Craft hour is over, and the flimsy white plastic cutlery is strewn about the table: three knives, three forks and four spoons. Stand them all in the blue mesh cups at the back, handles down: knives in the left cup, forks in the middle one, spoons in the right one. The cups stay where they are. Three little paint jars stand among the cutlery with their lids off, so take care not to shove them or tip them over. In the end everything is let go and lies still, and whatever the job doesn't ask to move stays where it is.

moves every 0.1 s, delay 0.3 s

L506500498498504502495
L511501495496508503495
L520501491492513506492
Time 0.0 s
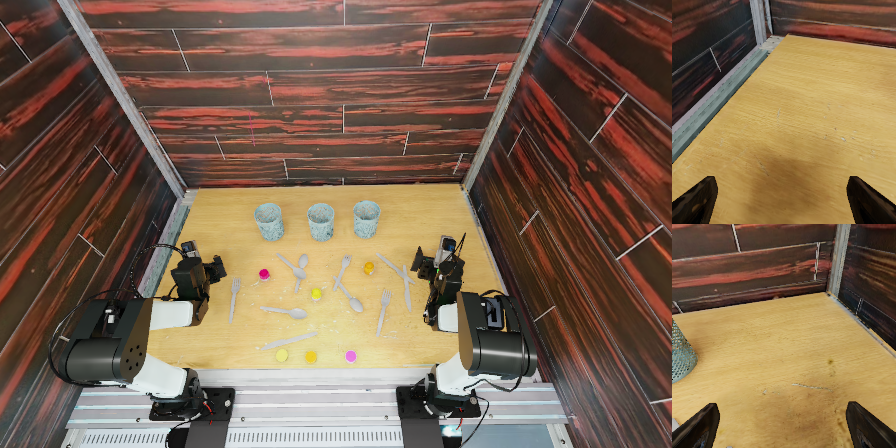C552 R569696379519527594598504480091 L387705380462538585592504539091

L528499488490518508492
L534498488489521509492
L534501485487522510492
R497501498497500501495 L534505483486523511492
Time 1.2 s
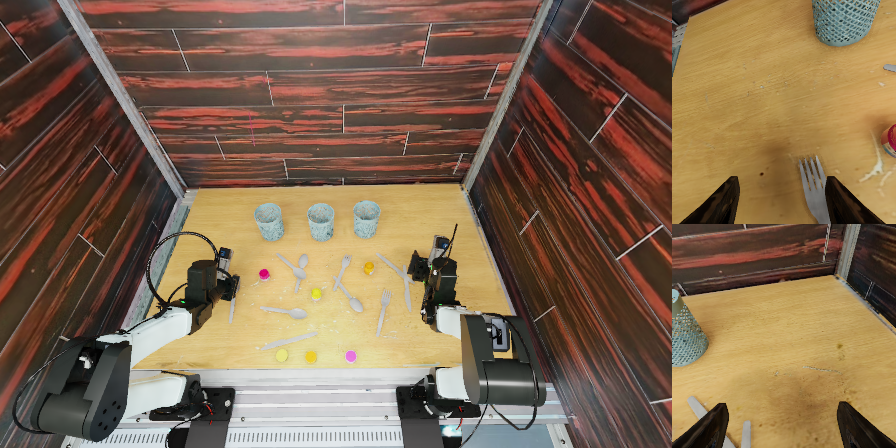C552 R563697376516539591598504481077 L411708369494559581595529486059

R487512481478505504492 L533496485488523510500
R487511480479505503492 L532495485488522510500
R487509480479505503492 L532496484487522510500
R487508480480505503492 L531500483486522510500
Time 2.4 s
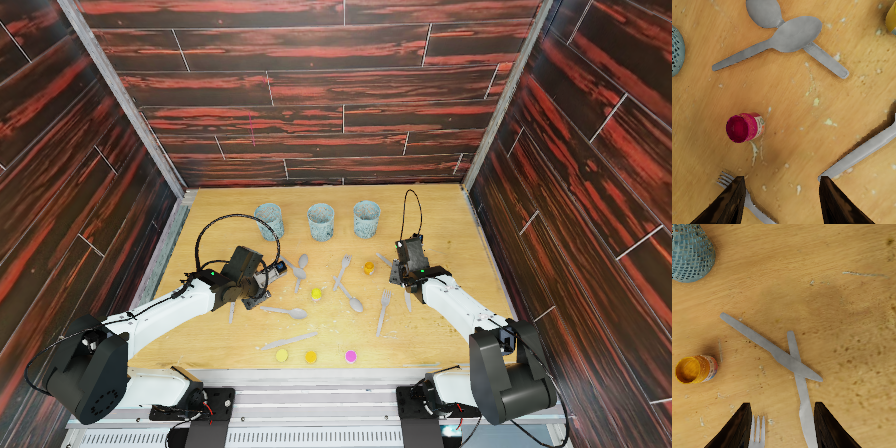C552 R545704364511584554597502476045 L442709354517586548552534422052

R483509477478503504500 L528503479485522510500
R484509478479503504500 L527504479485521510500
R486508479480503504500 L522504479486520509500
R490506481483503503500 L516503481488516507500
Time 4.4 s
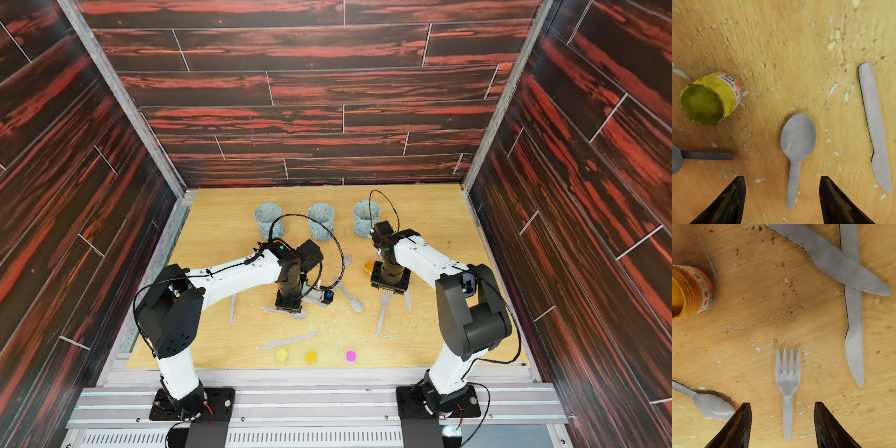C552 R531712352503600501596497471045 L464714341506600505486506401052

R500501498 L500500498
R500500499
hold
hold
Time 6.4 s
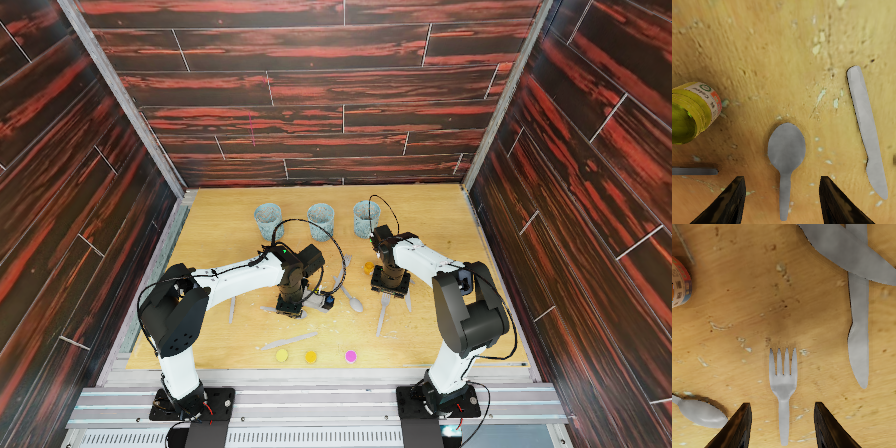C552 R531715350504600497595496470045 L464717339505600502483502401052

R500513497 L497512497
R501513496 L498513497
R500513497 L498514498
R500512497 L498513498
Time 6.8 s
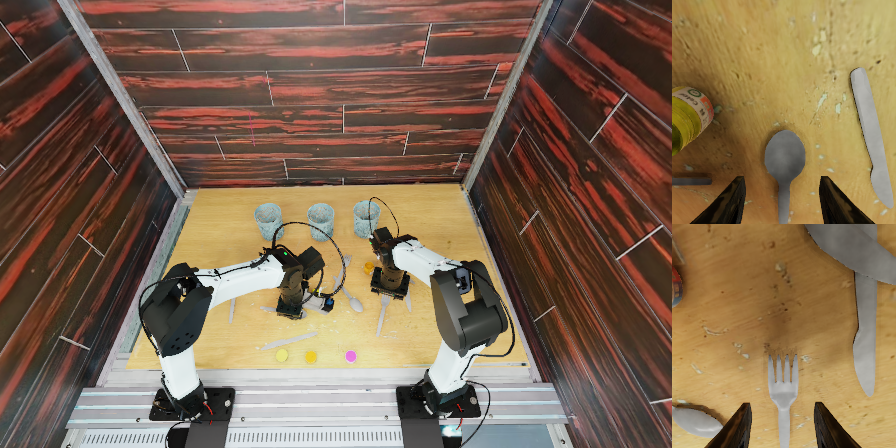C552 R531718350504600497595496470045 L464720338505600501483502402052

R500513497 L497513498
R500514496 L497513498
R501513496 L497512497
R501513496 L496513497
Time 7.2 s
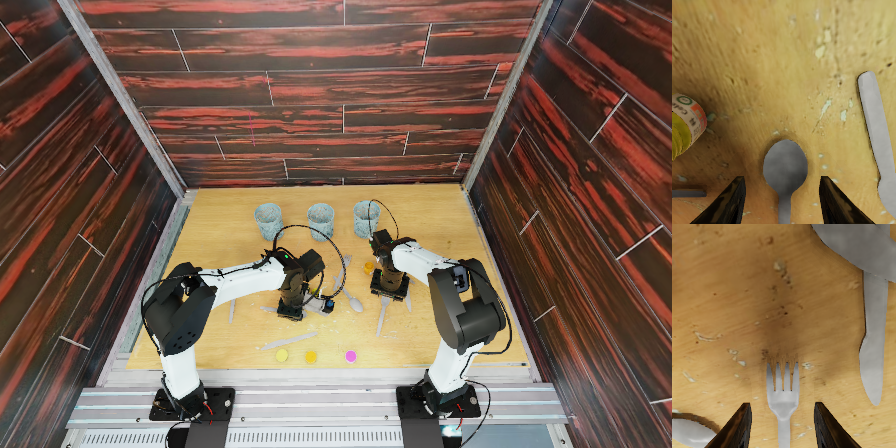C552 R531720350503600497595496470045 L464722338506600502482502402052

R500513497 L497514497
R500512497 L497513497
R501513496 L497513497
R501514496 L497514497
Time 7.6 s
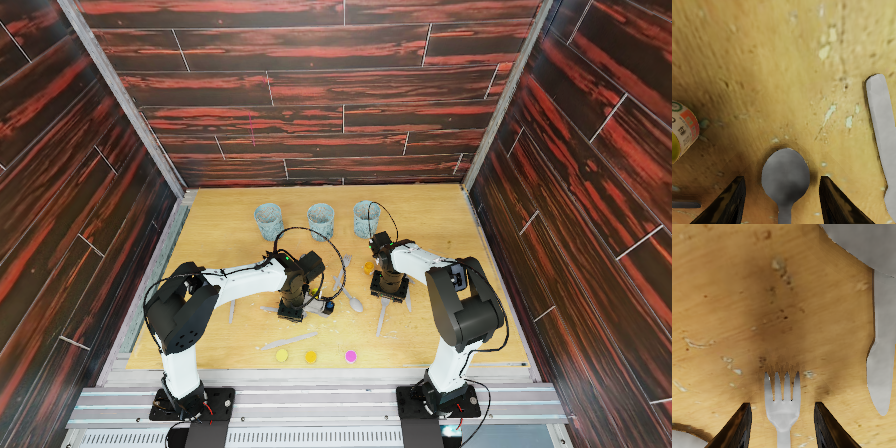C552 R532722350504600497595496470045 L464724338506600502482503402052

R500500500 L500500500
hold
hold
hold
R500504498
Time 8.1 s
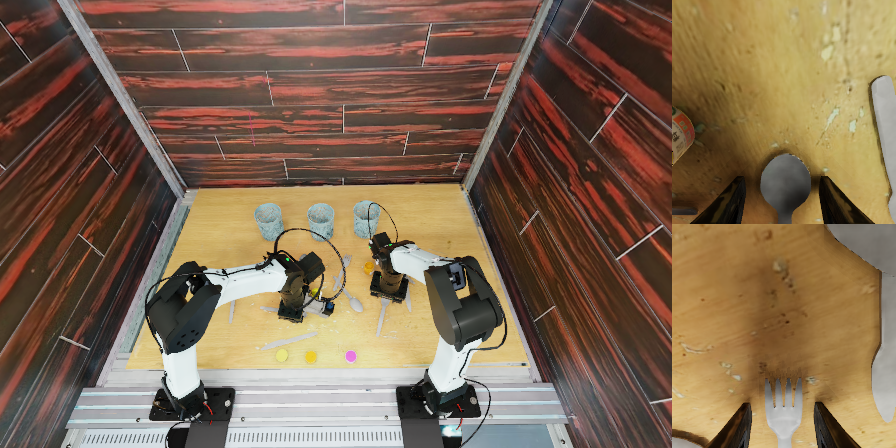C552 R531723350503600497595496470045 L464725339506600502482503402052

R501506496
R501506496
R501509494
R502511493
R500500500
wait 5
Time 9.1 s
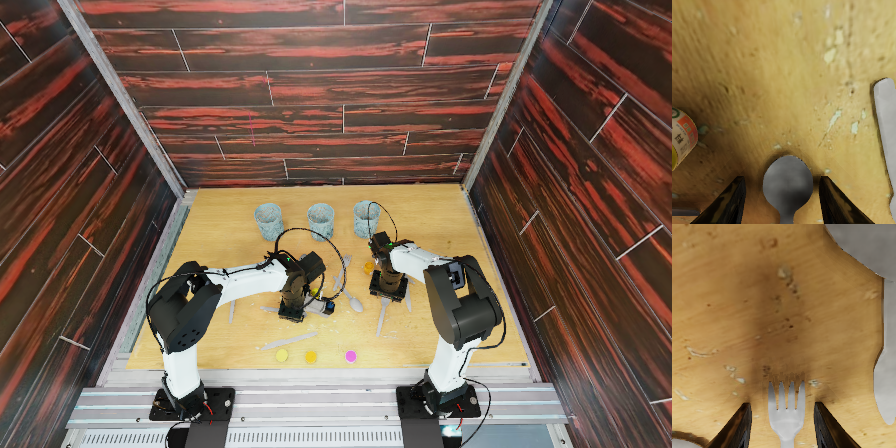C552 R531723351503600498595496470045 L465725339506600502482503402052

R501502497 L498502498
R502503494 L496503497
R502504491 L495504495
R503504490 L494504495
R503504490500500501495 L494504495500500501495
R502504491499499500495 L494504495499500501495
R502504491499500500492 L494504495499500501492
R503504491499500500492 L494504495499500501492
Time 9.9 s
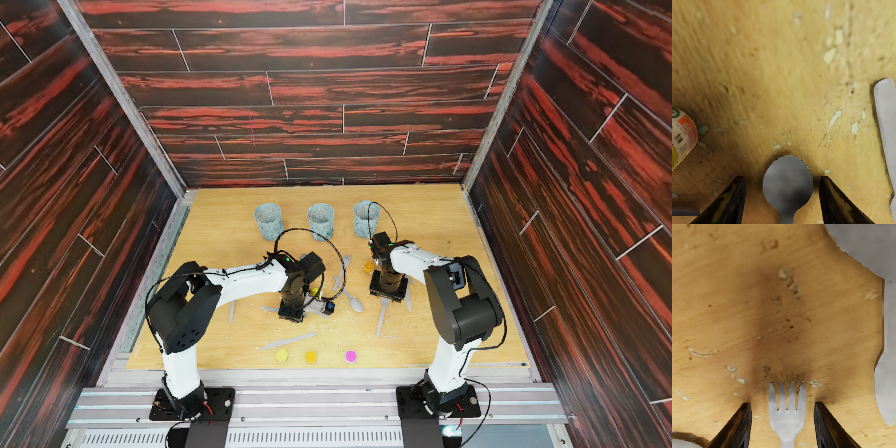C552 R531723351503600499595497470044 L465725339506600502482503402051

R503504492499500500492 L494504495499500501492
R503504491498500500492 L494504495499500501492
R503504491498499499492 L495504496499500501492
R503504492498499499492 L495504496499500501492
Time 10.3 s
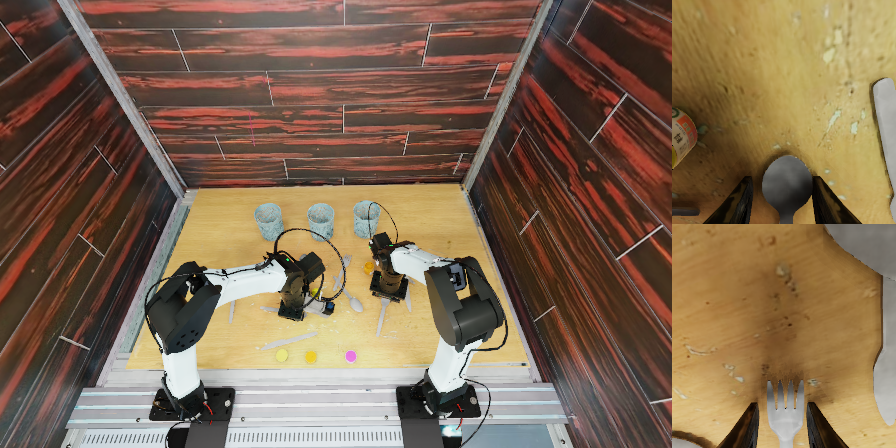C552 R531723350503600499595497470033 L465725339506600502482503402041

R502504492499500500492 L495504496499500501492
R502504493499500500492 L495504496499500501492
R503504493499500500495 L495504496499500501495
R503504493498500499495 L495504496499500501495
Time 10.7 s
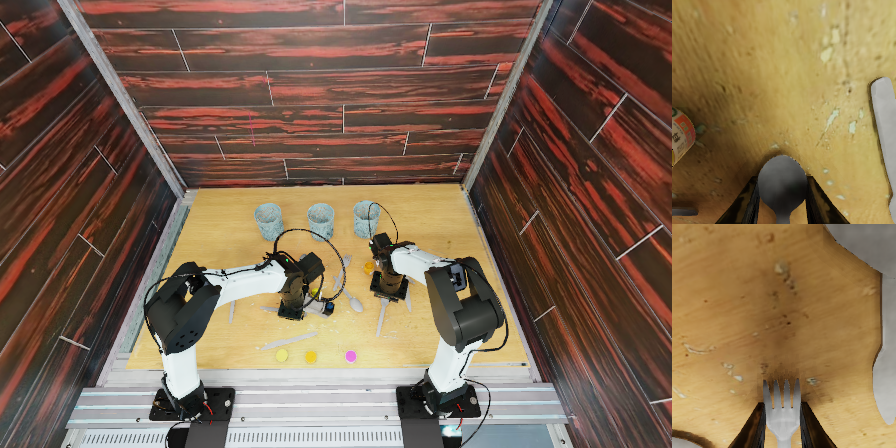C552 R531723350503600499595497470025 L465725338506600502482503402032

R503504492498500499506 L495504496499500501506
R502504492 L495504496
R502504493 L495504496
R502504493 L495504496
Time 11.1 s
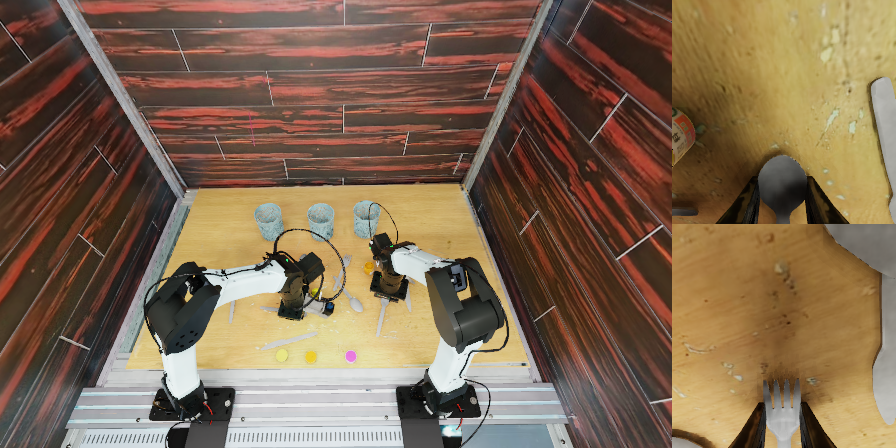C552 R531723350503600499595497470024 L465725338506600502482503402032

R502504493 L495504496
R502504493 L495504496
R502504494 L495504496
R502504494 L495504496
R502504494 L495493496
R502504494 L495482496
R502504494 L500464504501496495500
R502504494 L507446513503491487500
R502504494 L519433527507488479500
R502504494 L524429535508485475500
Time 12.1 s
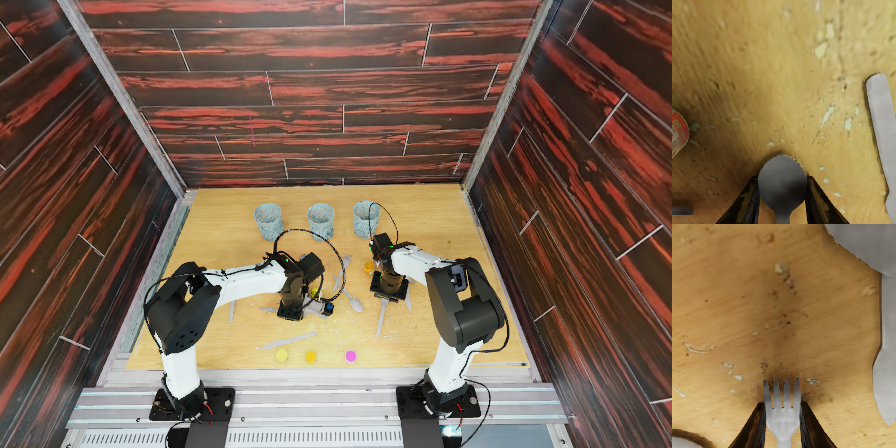C552 R531723350503600499595497470024 L463725337505600500482501402032

R502504494 L524439535507484475500
R502504494 L522449530506484475500
R502504494 L521454528506484475500
R502504494 L524451531508483473500
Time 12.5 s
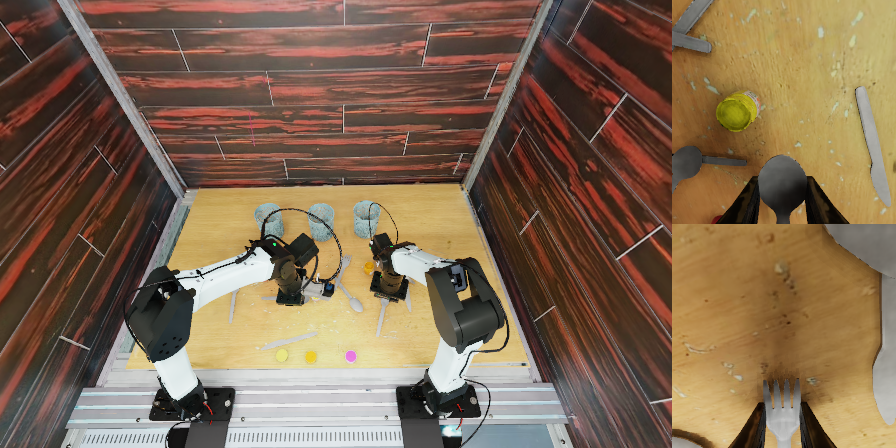C552 R531723350503600499595497470024 L469709344521598507492509401032

R502504494 L527446536510483471500
R502504494 L528442539511483470500
R502504494 L529440541511483469500
R502504494 L529439542512483469500
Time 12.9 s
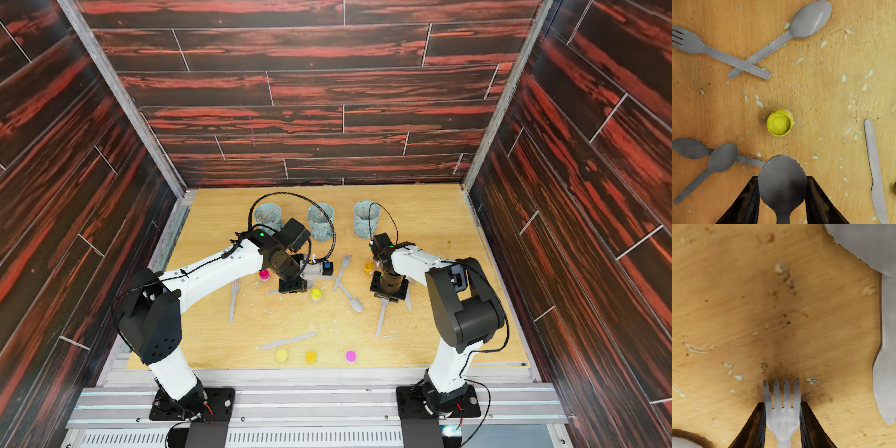C552 R531723350503600499595497470024 L474700351537592513508510401032

R502504494 L529438543512483469500
R502504494 L529437544513483469500
R502504494 L529434545513483468500
R502504494 L529432546514482468500
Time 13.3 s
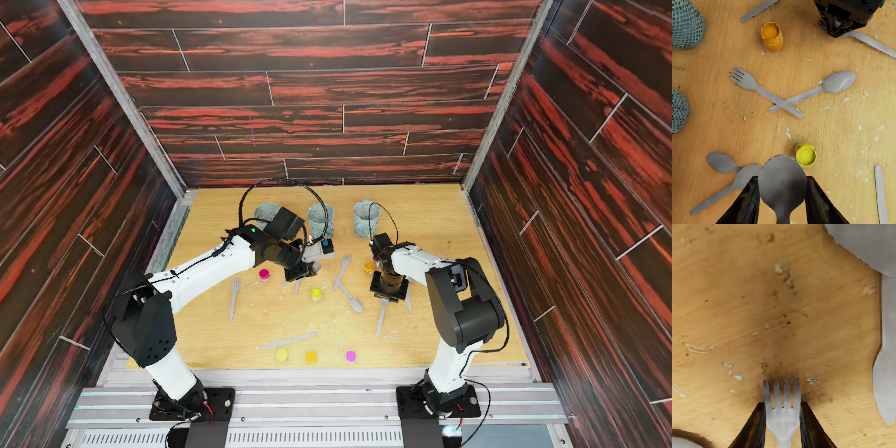C552 R531723350503600499595497470024 L482691360553581524526511404032

R502504494 L522441537512487474500
R502504494 L523441539513487474500
R502504494 L527441542513486473500
R502504494 L531438548513484471500
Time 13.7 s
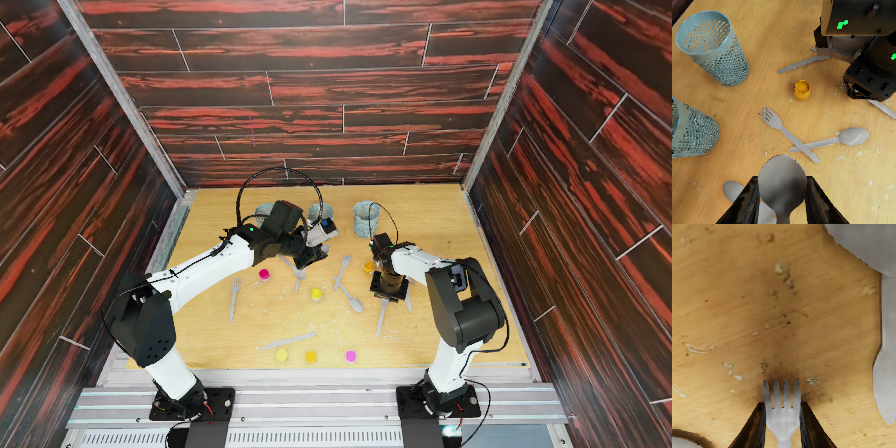C552 R531723350503600499595497470024 L490682369565567537543509410032

R502504494 L534438553513482470500
R502504494 L532439554513481470500
R502504494 L531437552513481470500
R502504494 L527434551514481469500
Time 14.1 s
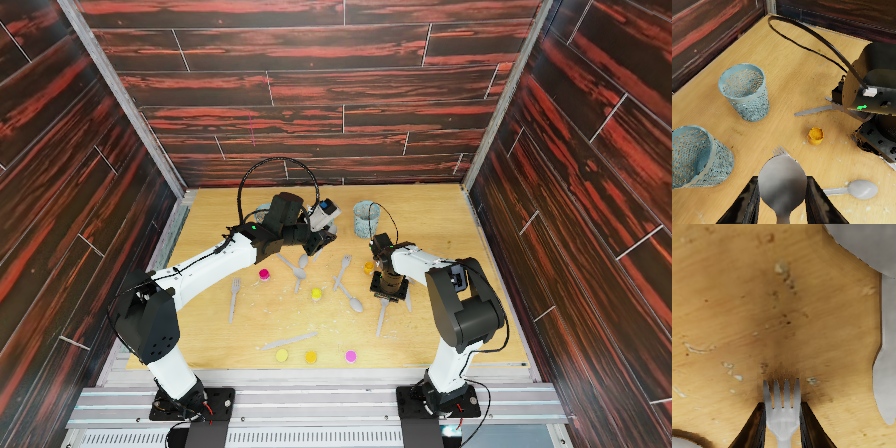C552 R531723350503600499595497470024 L497672380571551549555504417032

R502504494 L522432551514481469500
R502504494 L517434549514481468500
R502504494 L513437547514481468500
R502504494 L512451543512485475500
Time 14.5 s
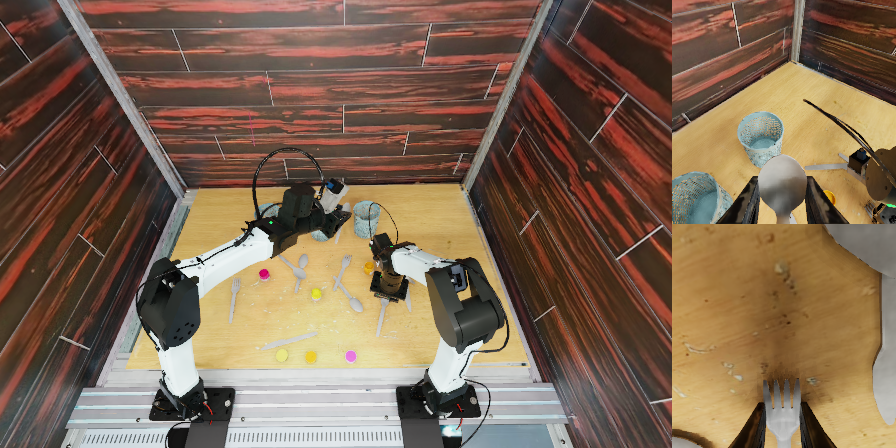C552 R531723350503600499595497470024 L507663393571532563567496426032

R502504494 L512463539510490481500
R502504494 L513473537508493487500
R502504494 L514480537507495490500
R502504494 L512489534506496492500
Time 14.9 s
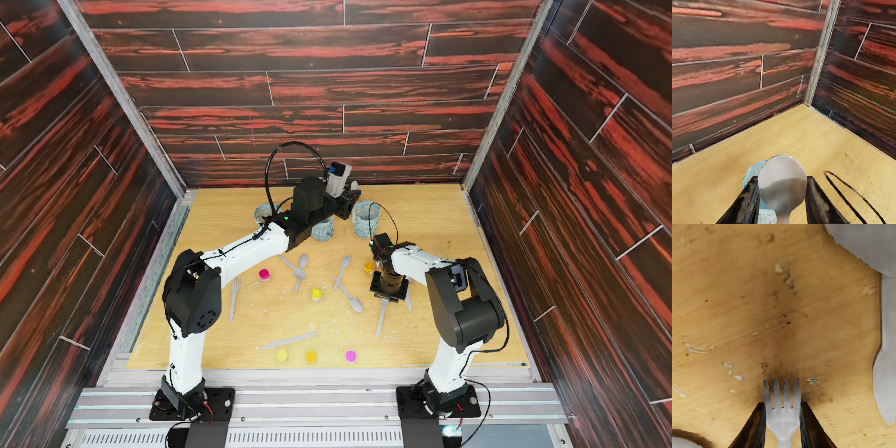C552 R531723350503600499595497470024 L514654407566514574575486435032

R502504494 L510499531505496494500
R502504494 L506508524503497495500
R502504494 L503511520503497495500
R502504494 L500510515504497495500
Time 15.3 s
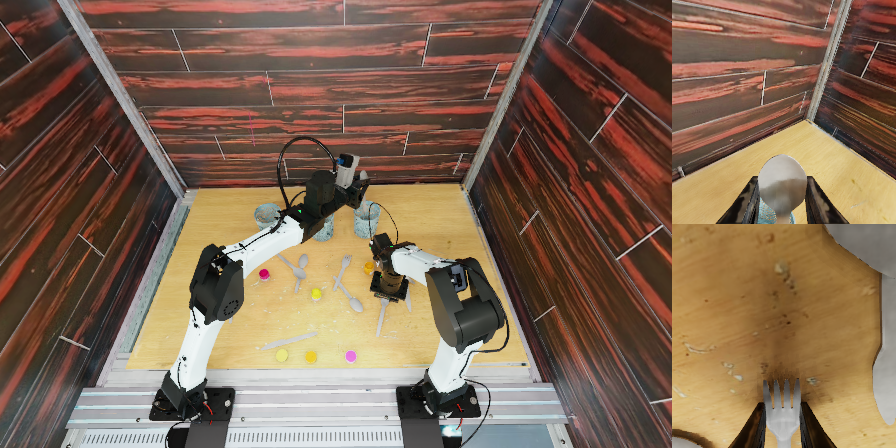C552 R531723350503600499595497470024 L520654416565507575575484436032

R502504494 L498505513506497494500
R502504494 L497507511506497494500
R502504494 L496516508505496495500
R502504494 L496514507504496496500
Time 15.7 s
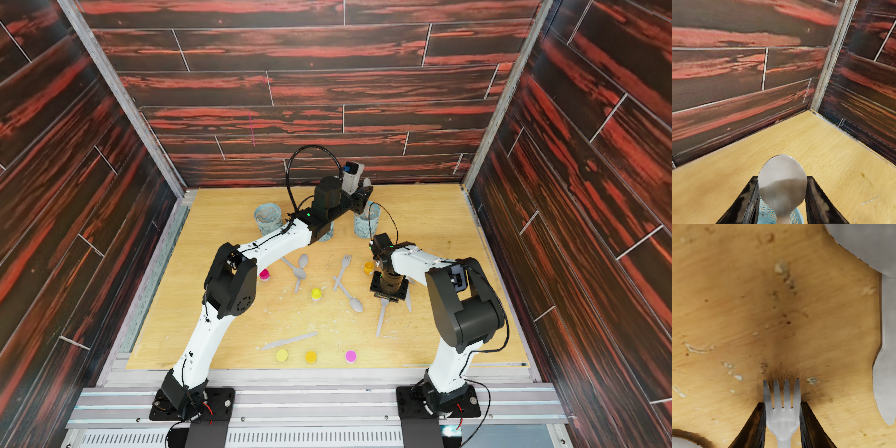C552 R531723350503600499595497470024 L523666420565511575576483437032

R502504494 L497520507502497497500
R502504494 L497517508502497497500
R502504494 L497509507503497497500
R502504494 L497509507503497497500
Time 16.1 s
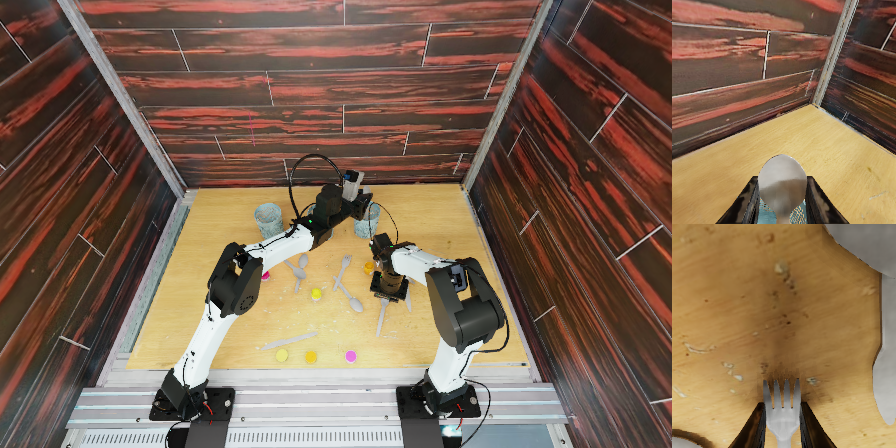C552 R531723350503600499595497470024 L524674420565513575576483437032

R502504494 L498507508503496497500
R502504494 L498507508503496497500
R502504494 L497502508504496496500
R502504494 L498500507504497496500
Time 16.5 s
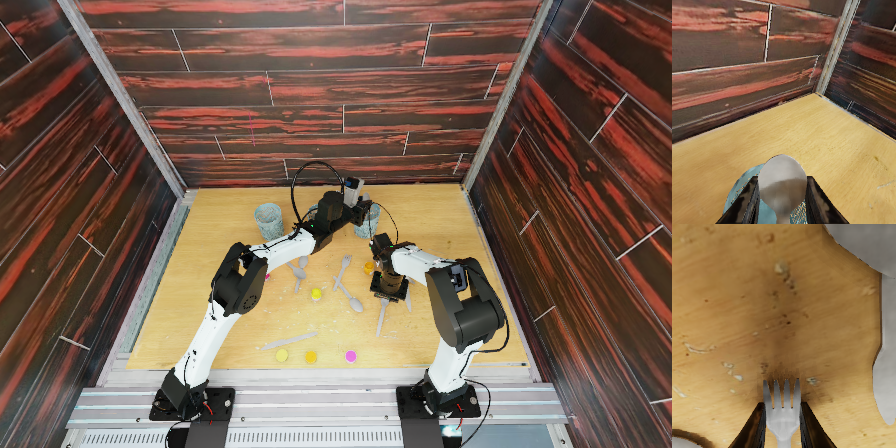C552 R531723350503600499595497470024 L524682420565516575576483438032

R502504494 L498497507504497496500
R502504494 L499497507504497496500
R502504494 L499498507504497496500
R502504494 L499496507504497496500
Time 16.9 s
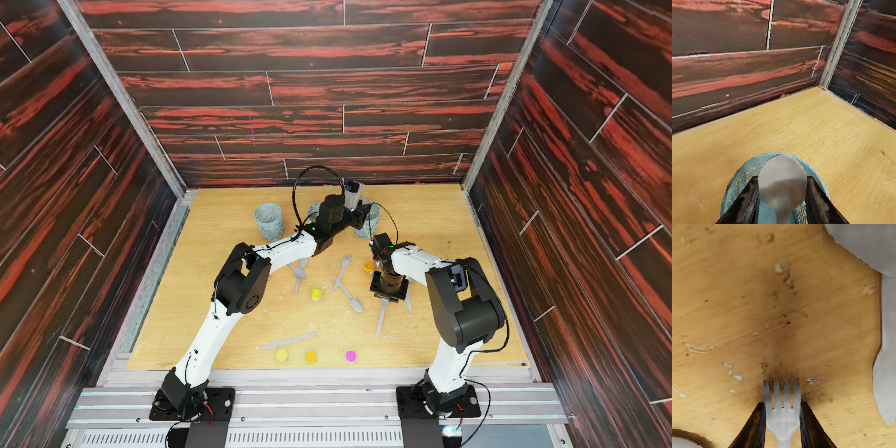C552 R531723350503600499595497470024 L524687421564518575577484438032

R502504494 L499494507504497496500
R502504494 L500493507504497496500
R502504494 L500492507505497496500
R502504494 L500491507505497496514
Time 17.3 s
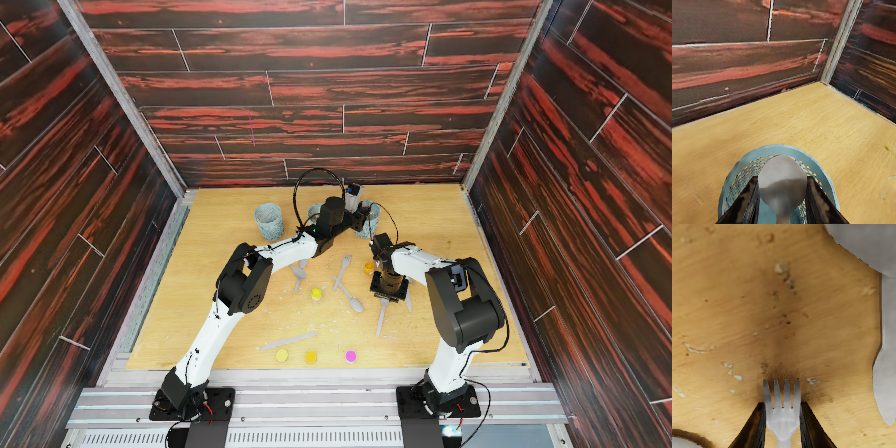C552 R531723350503600499595497470024 L524690421564520575577484439032

R502504494 L500491507505497496512
R502504494 L500491506504497496508
R502504494 L499491506504497496500
R502504494 L499491506504497496500
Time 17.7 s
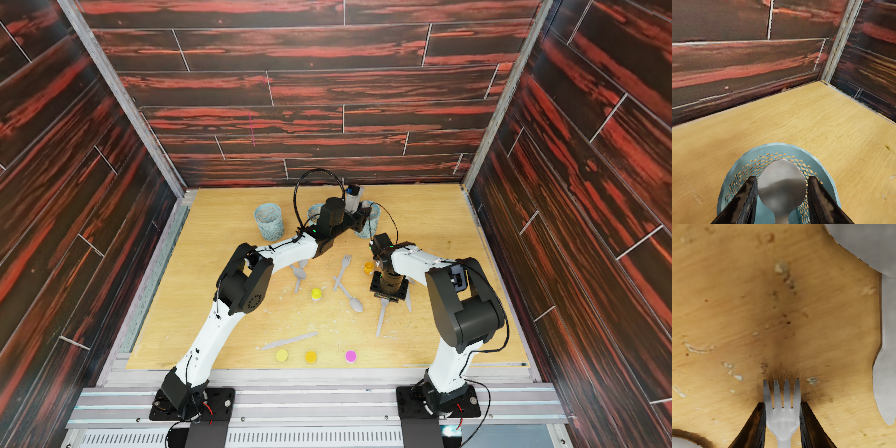C552 R531723350503600499595497470024 L524691421564520575577484439040

R502504494 L499491506504497496500
R502504494 L499491506504497496500
R502504494 L500492504503498497500
R502504494 L500492503502499497500
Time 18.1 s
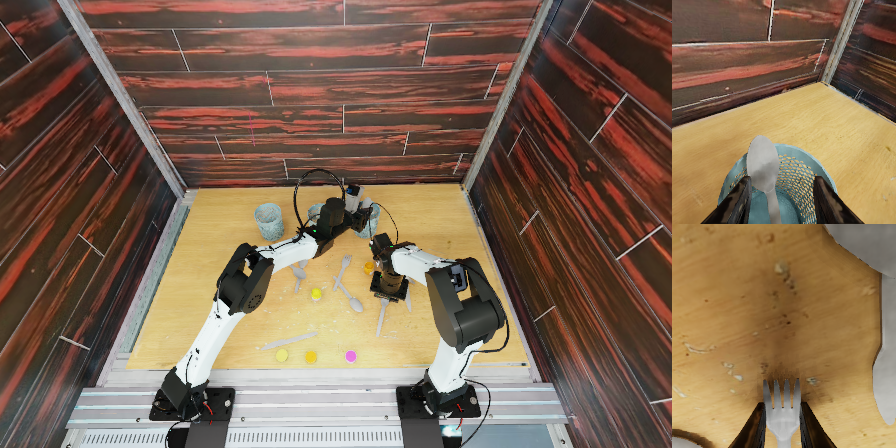C552 R531723350503600499595497470024 L524691421563519575578484439044

R502504494 L501493502
R502504494 L501493501
R502504494 L501494501
R502504494 L500497500
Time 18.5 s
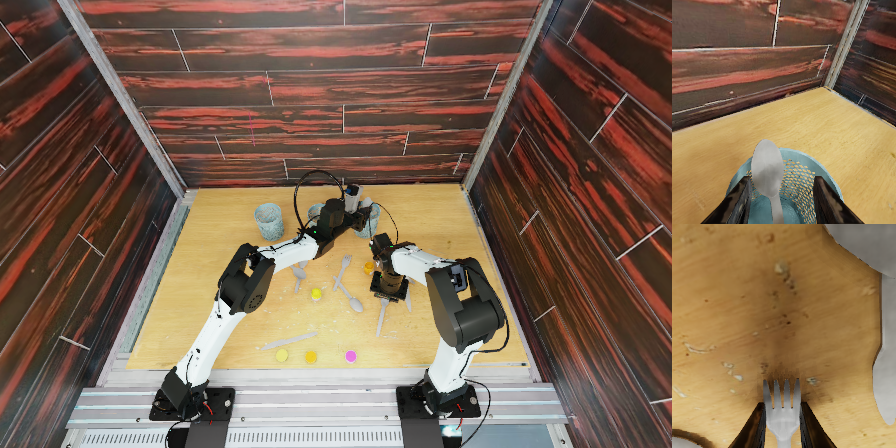C552 R531723350503600499595497470024 L523690422562516577578483440044

R502504494
R502504494
R502504494
R502504494 L497493496500501502500
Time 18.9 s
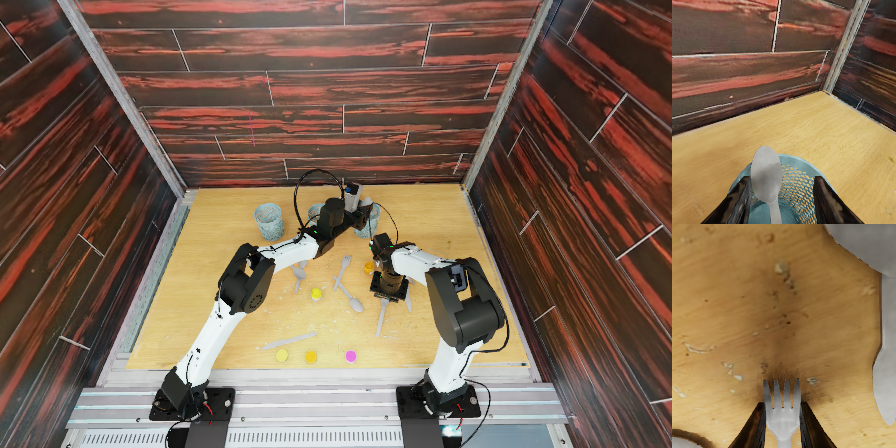C552 R531723350503600499595497470024 L524689423562514577578483440044

R502504494 L495486494500502503500
R502493494 L486478485499507509500
R502482494 L478471477499512515500
R499468499503498500500 L473466471500516517500
R493455510510496501500 L470464473502516516500
R489449519515496501500 L470475475501515516500
R486450524517495501500 L471494474499515517500
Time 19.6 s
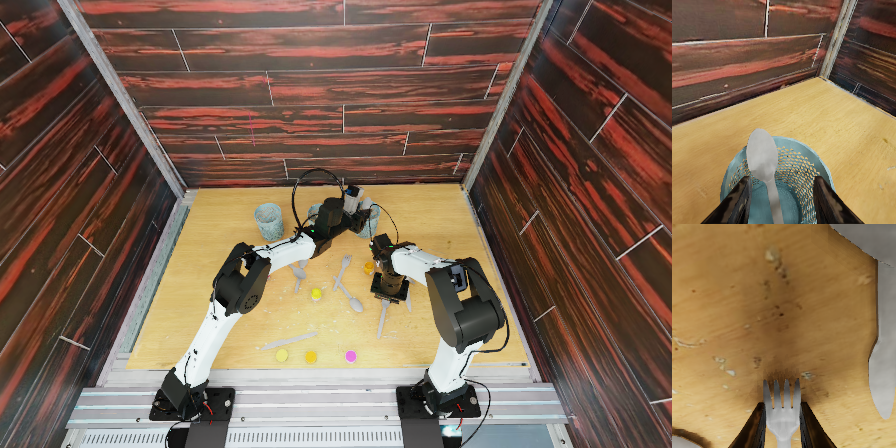C552 R532723348504600496595495470024 L522689418565522572576487436044

R488454526517495499500 L473506470498516518500
R489458526517496498500 L473509469497515518500
R488456529519495498500 L470505469498516518500
R487453532521495499500 L467500468499517518500
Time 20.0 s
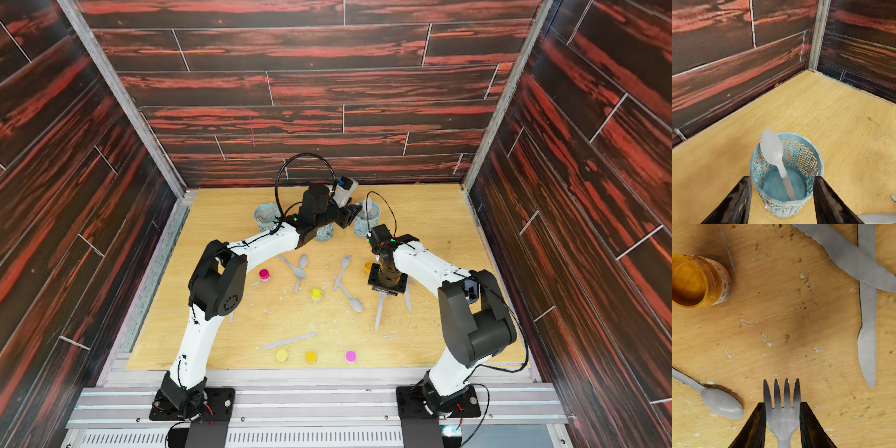C552 R528710352501600507596501474024 L514680413571529565568498427044

R490458529519496499500 L470497471500515515500
R489457531520496499500 L469500470499516515506
R487456533522495499500 L468505468498517517506
R487458532521495500500 L471507470498515515500
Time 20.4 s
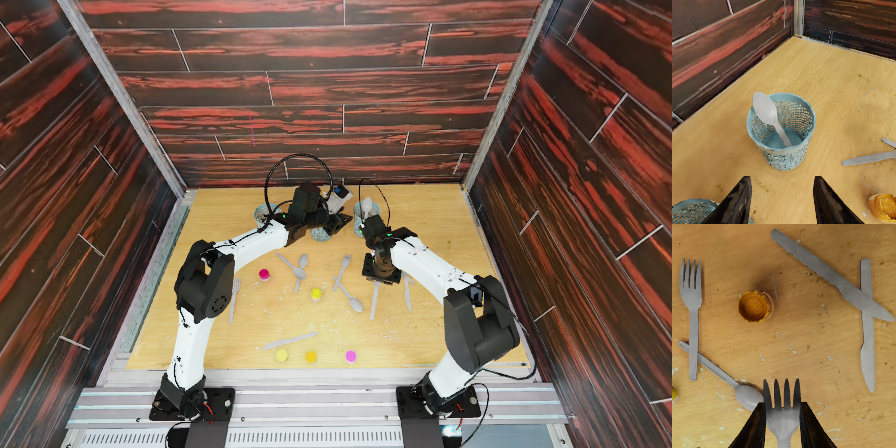C552 R524701358501598520598503479024 L506685406572542554557507418044

R485454536523495501500 L468509468497516516500
R484450538525495501500 L466509466497517517500
R485453536524496501500 L470506469498515514500
R484451537525496501500 L468505468498516515500
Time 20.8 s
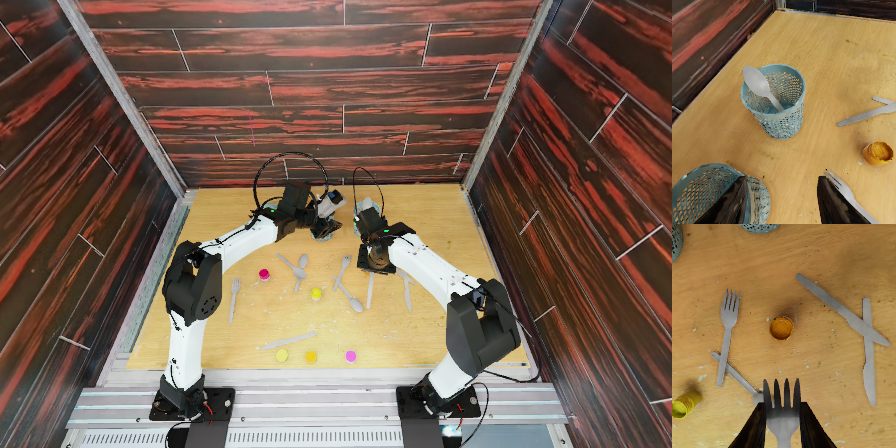C552 R520694364501595531599504484024 L498687401572553545545514412049

R483449539525496501500 L466506466498517515500
R485451537524496501500 L469505468497515514500
R482450540525496502500 L467506468497515514500
R482452541525495501500 L466507466496516515500
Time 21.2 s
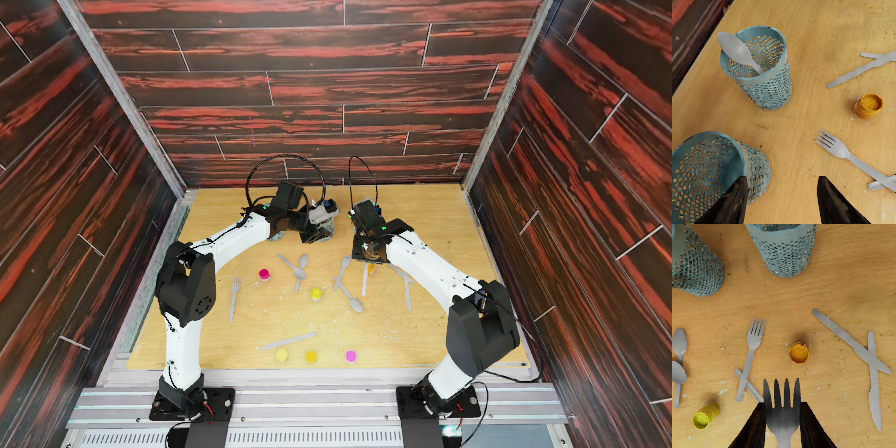C552 R516687371499589545599506490024 L490691395568563536532519407049

R483456538523496501500 L469504469497515514500
R481455543523496501500 L468504468497515514500
R479457545523496501500 L466503469498515515500
R480458545523496501500 L467501471498514514500
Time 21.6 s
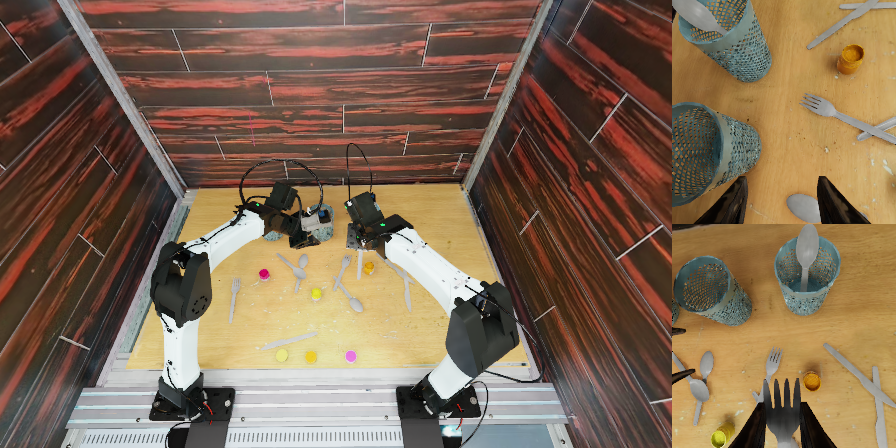C552 R511677379496581559600508496024 L482696390563573527516521404049

R478456545524496501500 L465502471498514515500
R478453545524496502500 L464505470497514515500
R477451545524496502500 L465505470497513515500
R476450545525496502500 L464506468496514516500
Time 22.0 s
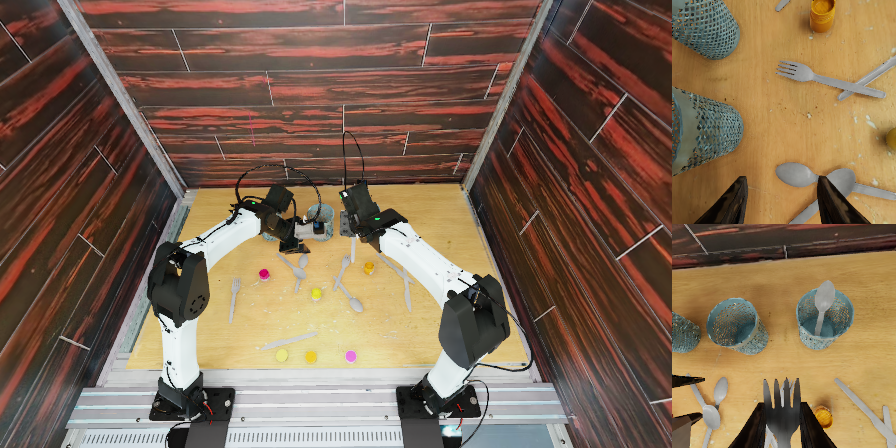C552 R506671389493572569600508502024 L474700384556581518501522402049

R476449544525496502500 L462507467496514517500
R476450541524497503500 L463507467496514516500
R474449541525496503500 L461508466495514517500
R473447540526496503500 L460508466495514517500
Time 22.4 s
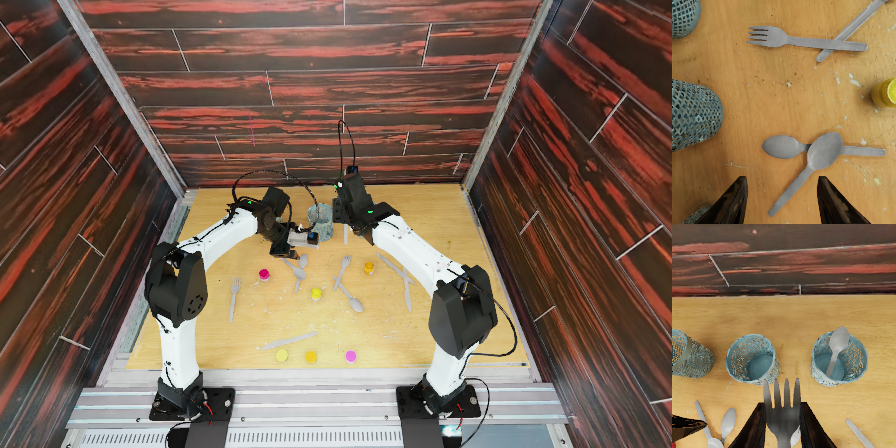C552 R500664400489561578599507509024 L466703380546588513486521403049

R475450536524497503500 L463506468495513516500
R476460535520498503500 L461507466495515517500
R476471535515500503500 L460507466495516519500
R476484538512501503500 L462505466495518522500
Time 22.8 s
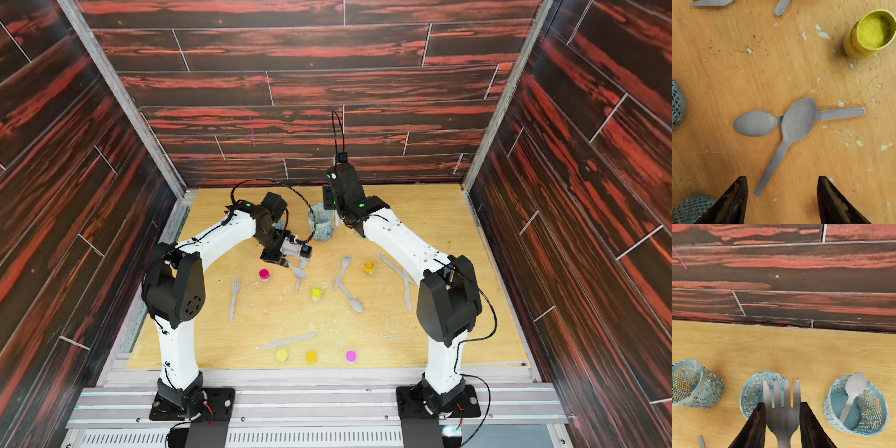C552 R493657410484549586599505515024 L458708375534594507471518406049

R476495539510501503500 L465503468495519523500
R484493527509501502500 L473499473495514517500
R488497522509501502500 L480497475494509512500
R490497518509502503500 L485496477493505507500
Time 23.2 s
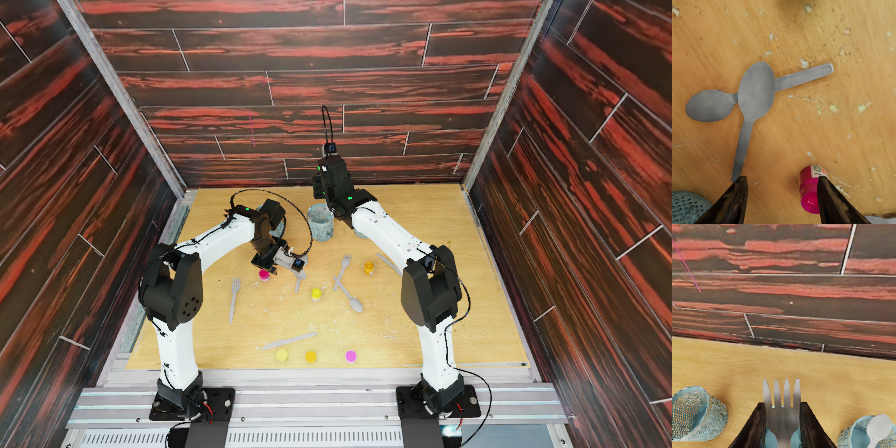C552 R485656420482542589598504518024 L448712371518598504456512411049

R491500517510502504500 L488495478493503505500
R492508516510502504500 L490495478493503503500
R494514509509501504500 L490495479493502503500
R496520504509502504500 L492495481494502502500
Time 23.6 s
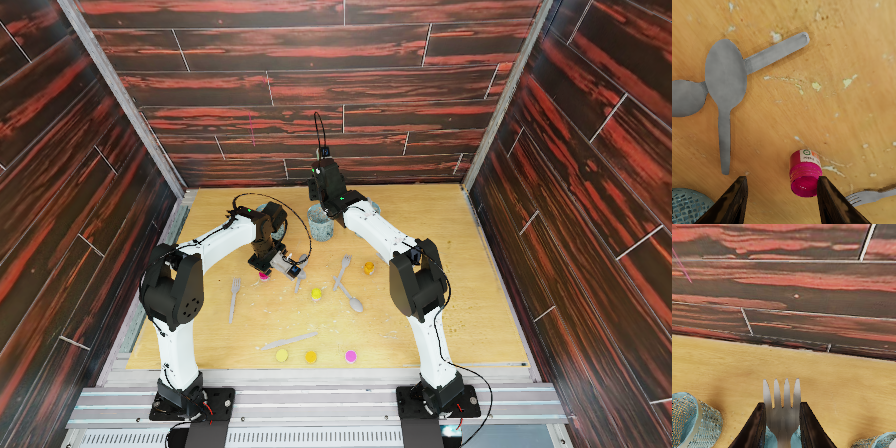C552 R482664426483543589598503518024 L444713370509600504448508415049

R498523500509501504500 L494495485495501502500
R498520499509502504500 L496497490497500501500
R497503502510502505500 L498500494
R497494503512502506500 L499501497
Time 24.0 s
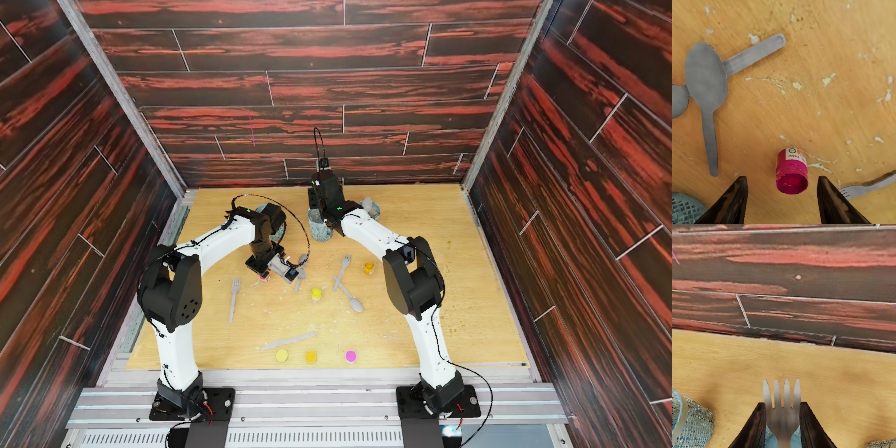C552 R481675426483543589598503518024 L443712367506600500446504416049

R498493503512502506500
R500499501510502505500
R499493503509502504500
R498488505509502505500
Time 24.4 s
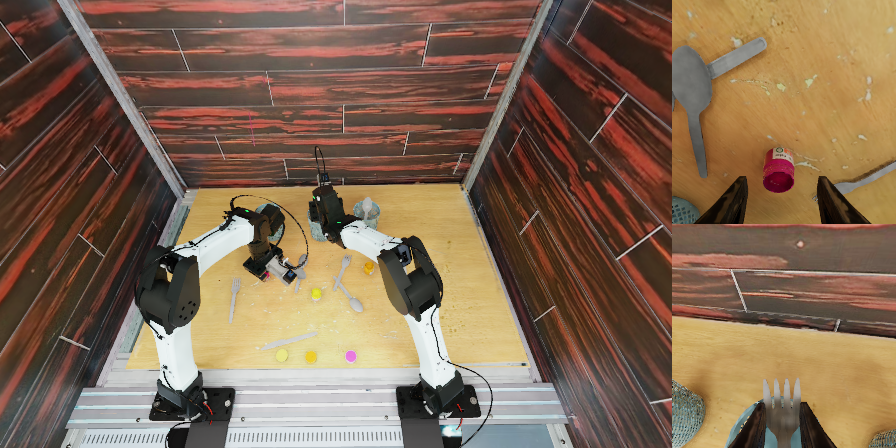C552 R482685423482543589598503518024 L441711364505600498446501416049

R498488505509502505500
R498493504508502504500
R499496503507502503500
R498493504508502503500
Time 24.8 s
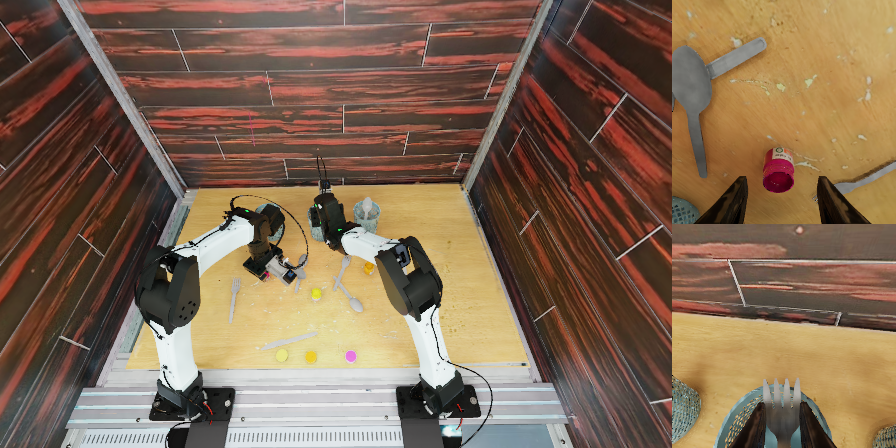C552 R482689422482541589598503518024 L441711364505600498446501416049

R498494504507502504500
R498496504507502503500
R498496504507502503500
R498494505506502503514
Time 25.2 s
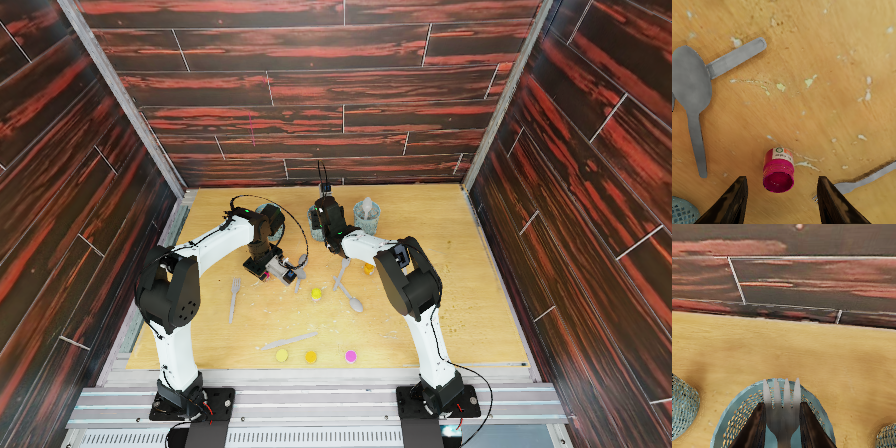C552 R482691421482540590598503518024 L441711364505600498446501416049

R499492505506502503513
R499489506506502503508
R499489506506502503500
R499489506506502503500
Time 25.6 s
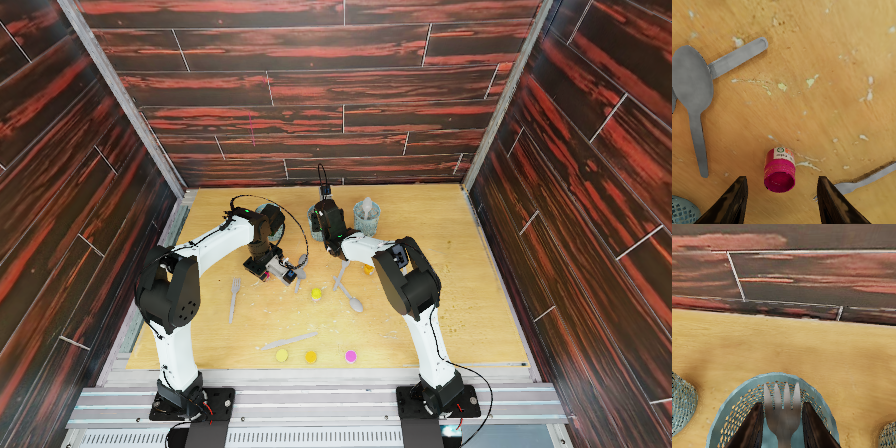C552 R482693420482540590598503518032 L442711365506600498446501416049

R499489506506502503500
R499490505506501503500
R499492504504501502500
R499495502503501501500
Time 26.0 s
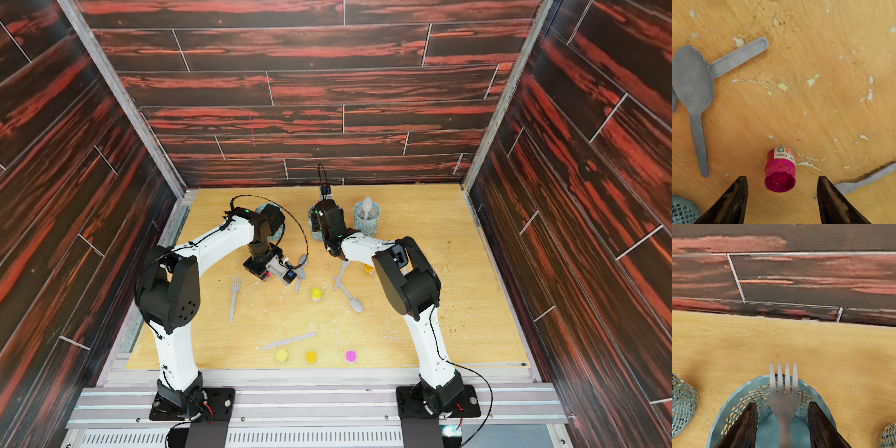C552 R482692421482539590598503518037 L442711365506600498446502416049

R499498501
hold
hold
hold
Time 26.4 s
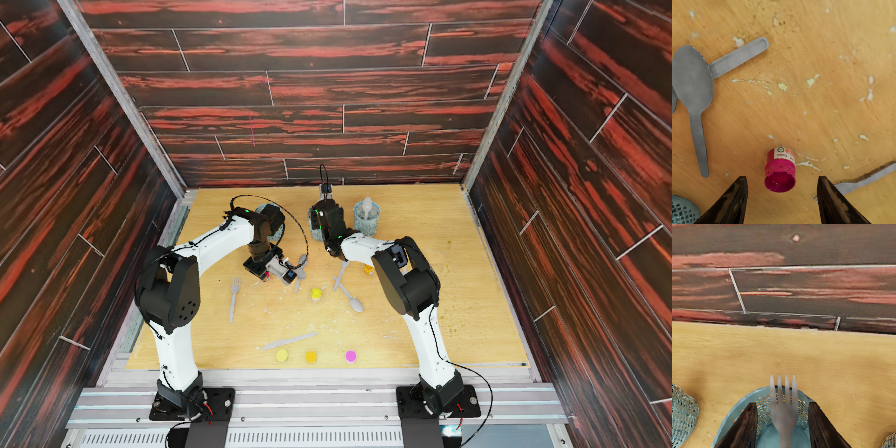C552 R482690422483535592598505517037 L442711365506600498446502416049

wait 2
R502490494498499499500
R504480488497498499500
R512475476492497496500
R519467466489495495500
R522463462487494495500
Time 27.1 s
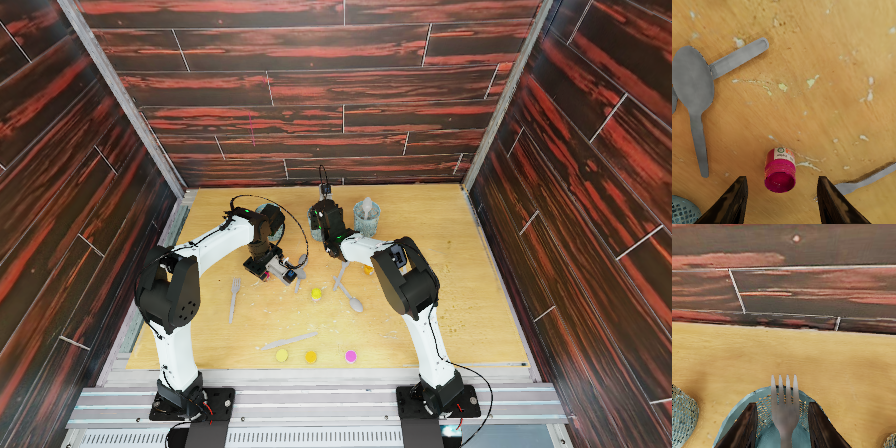C552 R482691422483535592599504516037 L442711365506600498446502416049

R528474462486493494500
R533493462483492492500
R540511463480492491500
R543517466479492490500
